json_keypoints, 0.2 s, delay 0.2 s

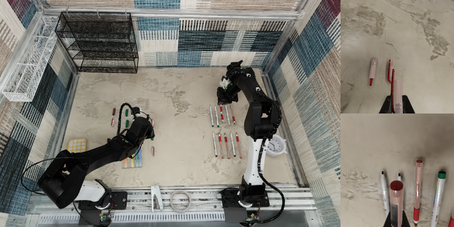R 455 -247 70, 5 23 -97, -6 -97 -24, 7. L 316 122 91, 73 -22 -64, 3 -93 36, 12. Camera -142 30 980, 51 -2 -86, -2 -100 1
{"right": {"points": [449.7, -275.3, 186.4, 456.2, -234.0, 73.1, 454.7, -260.4, 66.6]}, "left": {"points": [227.4, 148.8, 167.9, 316.0, 106.8, 96.8, 315.2, 137.2, 85.3]}}

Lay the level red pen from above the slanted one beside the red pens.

{"right": {"points": [443.0, -355.9, 161.0, 441.0, -346.7, 41.0, 440.9, -366.7, 41.1]}, "left": {"points": [271.0, 175.3, 115.7, 357.5, 165.4, 32.4, 357.7, 185.4, 32.7]}}
